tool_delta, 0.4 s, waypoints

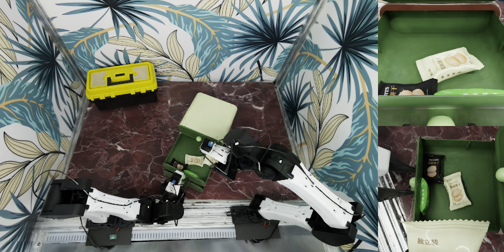R 96 680 254, -52 81 27, 40 -5 91, 36. L -24 848 242, 41 35 84, 90 0 -44, 43. Camera 962, 1 86 51, 100 -1 0

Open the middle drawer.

R501521549473468493496 L496498495501499500501
